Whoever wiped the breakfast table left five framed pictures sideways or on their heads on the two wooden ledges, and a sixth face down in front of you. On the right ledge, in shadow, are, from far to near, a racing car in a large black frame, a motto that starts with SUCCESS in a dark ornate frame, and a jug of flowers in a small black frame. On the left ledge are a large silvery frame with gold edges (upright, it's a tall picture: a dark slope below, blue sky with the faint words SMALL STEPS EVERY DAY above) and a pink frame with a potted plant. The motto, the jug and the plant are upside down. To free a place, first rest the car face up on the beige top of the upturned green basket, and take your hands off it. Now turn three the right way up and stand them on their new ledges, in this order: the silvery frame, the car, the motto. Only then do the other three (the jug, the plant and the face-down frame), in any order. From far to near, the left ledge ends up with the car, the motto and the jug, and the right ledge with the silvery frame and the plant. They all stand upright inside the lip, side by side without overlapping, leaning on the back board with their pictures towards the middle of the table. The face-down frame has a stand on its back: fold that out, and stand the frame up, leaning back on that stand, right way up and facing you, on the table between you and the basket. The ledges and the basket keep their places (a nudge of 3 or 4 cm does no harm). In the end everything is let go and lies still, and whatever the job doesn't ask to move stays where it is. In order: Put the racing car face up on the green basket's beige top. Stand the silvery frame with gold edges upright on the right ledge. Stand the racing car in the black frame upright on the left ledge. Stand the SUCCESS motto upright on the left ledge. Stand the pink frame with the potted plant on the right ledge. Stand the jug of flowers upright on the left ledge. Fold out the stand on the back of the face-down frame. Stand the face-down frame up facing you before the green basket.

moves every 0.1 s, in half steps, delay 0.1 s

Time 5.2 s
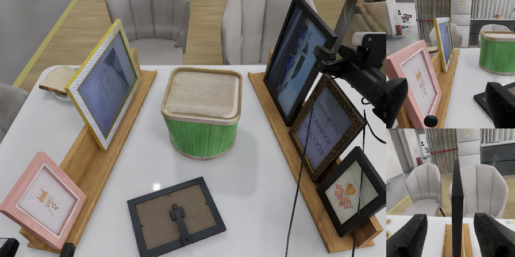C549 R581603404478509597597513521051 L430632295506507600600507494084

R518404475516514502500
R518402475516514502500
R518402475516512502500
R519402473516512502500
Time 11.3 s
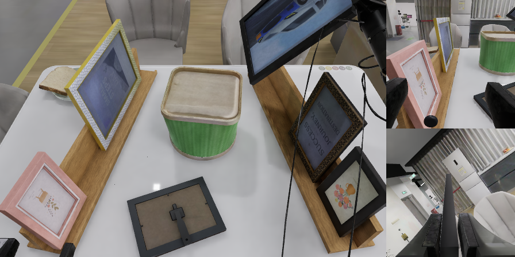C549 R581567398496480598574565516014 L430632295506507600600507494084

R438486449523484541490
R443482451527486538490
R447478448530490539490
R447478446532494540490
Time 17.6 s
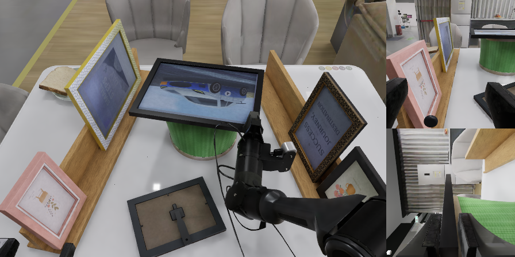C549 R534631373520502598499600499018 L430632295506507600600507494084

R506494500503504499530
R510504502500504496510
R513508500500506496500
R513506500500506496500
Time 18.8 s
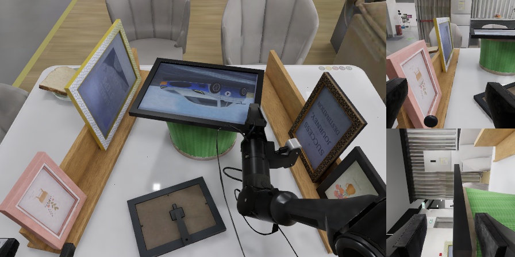C549 R533627372502493600500600507052 L430632295506507600600507494084

R471526492485452499500
R469534491481450499500
R467534490477450498500
R469534491476452495500
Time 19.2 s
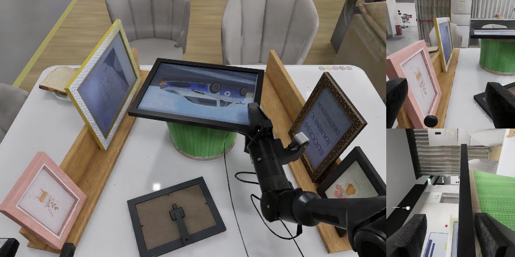C549 R530626371478490597499600510052 L430632295506507600600507494084

R474536490477456494500
R480536491479458494500
R486534493479460494500
R491532495479464494500
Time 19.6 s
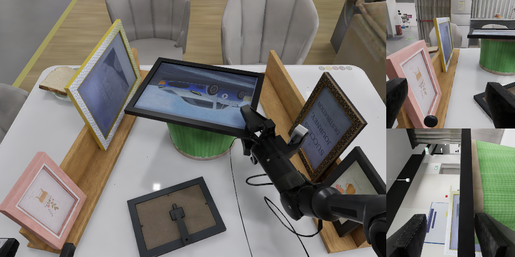C549 R526626368455492589498600508052 L430632295506507600600507494084

R497528501481468493500
R504528508481474493500
R508528512483478494500
R513528517484488496500
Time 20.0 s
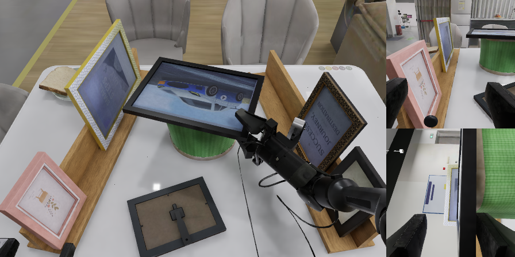C549 R523627365434495575499600506052 L430632295506507600600507494084

R521528525485498499500
R523522525487506501500
R523514525489512502500
R523508525490514505460
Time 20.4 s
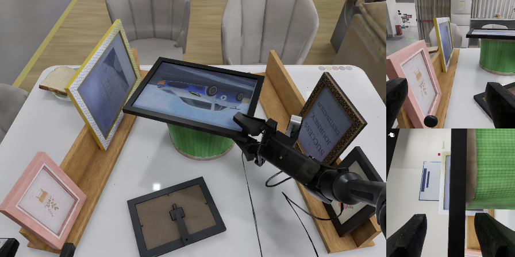C549 R522629365426499567502600503052 L430632295506507600600507494084

R523506525492516505460
R523506525492516505463
R523504525492516504482
R521498523494516504486
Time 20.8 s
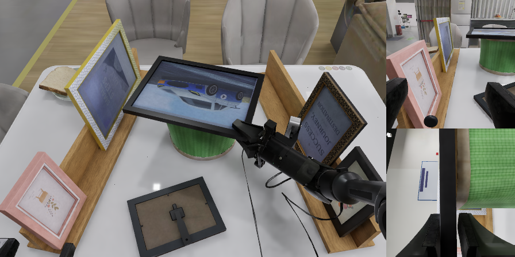C549 R522631365426500567501600501015 L430632295506507600600507494084

R520496520497514501487
R517496517497512501486
R511498510498508499490
R506498507
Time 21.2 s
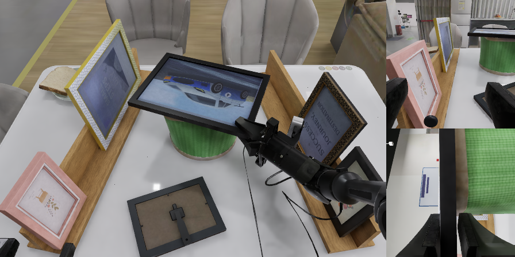C549 R525631367430500571499600499015 L430632295506507600600507494084

R503500503
hold
hold
hold
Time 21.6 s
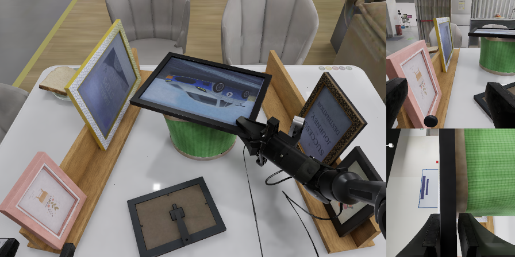C549 R525631368431501572500600499015 L430632295506507600600507494084

hold
hold
hold
R500494500
R498488499
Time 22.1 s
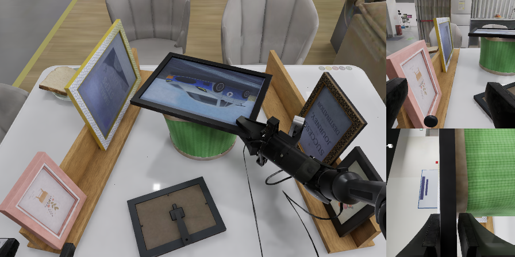C549 R525631368431501572501600499015 L430632295506507600600507494084

R499474502499502502490
R499464502499504502490
R494458500502508501490
R488454498506512500490
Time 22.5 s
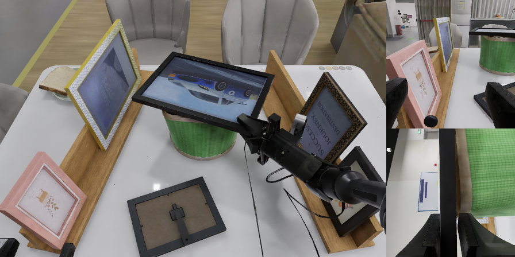C549 R526629368433503574500600495015 L430632295506507600600507494084

R475454493508522501490
R464458487511530500490
R454462481511538500490
R447464481511542498490
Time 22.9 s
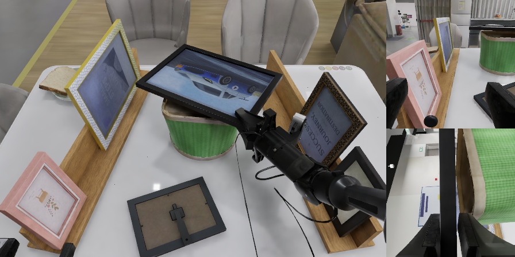C549 R523625368445504583498600494015 L430632295506507600600507494084

R445462482513544499490
R442460483514544497490
R438460488515542495490
R434458495515542493490
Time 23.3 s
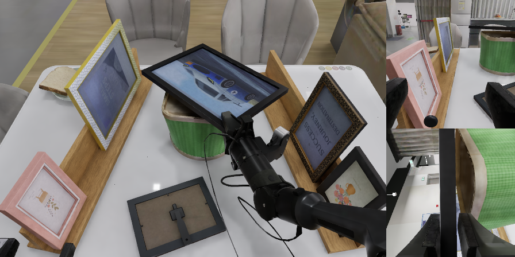C549 R515624365469506595495600492014 L430632295506507600600507494084

R430466500517536489490
R431472502517532487490
R435476504518522485490
R439476503517512483490
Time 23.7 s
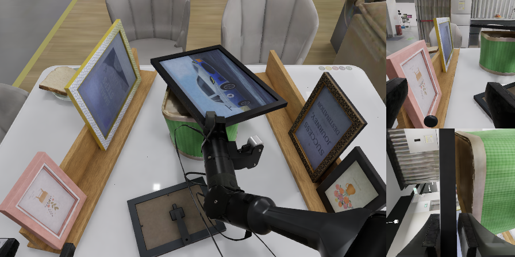C549 R506624366493507600491599492015 L430632295506507600600507494084

R451486501518500481490
R458494499518492481490
R462498499518486481490
R462500499517484483490
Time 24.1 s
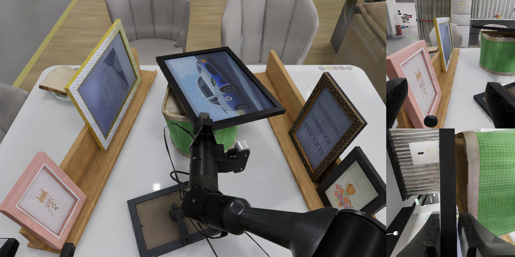C549 R503626367503506600491599494015 L430632295506507600600507494084

R464500500515484482490
R463504497513484481490
R465504498511482483490
R465506498510482484490
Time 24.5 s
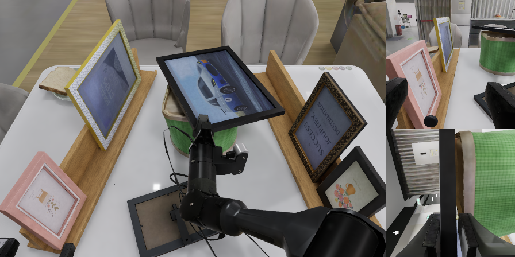C549 R503628367503504600492600496015 L430632295506507600600507494084

R465510498510482484490
R465514498511482483490
R465512498509482482490
R465508498508482484490
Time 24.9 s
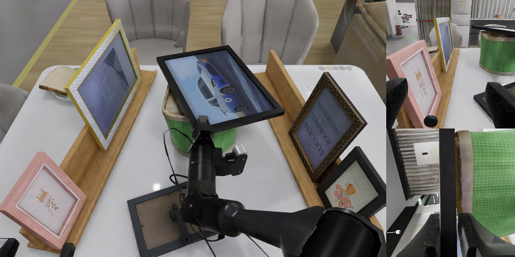C549 R503628367504502600493600498015 L430632295506507600600507494084

R465506498506482483490
R465506498506482485490
R465506498506482485490
R465506498506482485490
R465504498506482485490
R467500496507482488490
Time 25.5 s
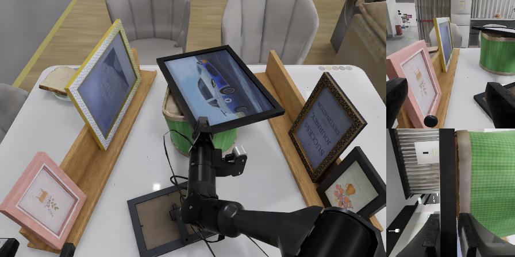C549 R503630367503502600495600499015 L430632295506507600600507494084

R467496496505484491490
R472492496504488495490
R476490495503490497490
R485488494503494499490
